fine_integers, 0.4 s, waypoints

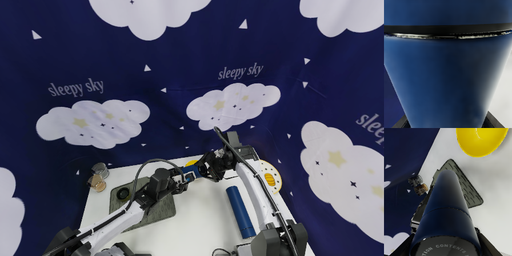R 296 -76 245, 18 67 -72, -45 -59 -67, 65. L 314 -1 170, 69 -57 -45, -71 -40 -57, 65. Camera -59 -38 865, 70 0 -72, 0 -100 0
29573,-7599,24515,-22821,6464,114,6491,31392,-68,16978,-20508,17158,-16468,6489

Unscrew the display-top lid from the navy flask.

29573,-7999,24715,-23903,-575,-2765,2400,31392,732,15978,-20773,16996,-16147,2444
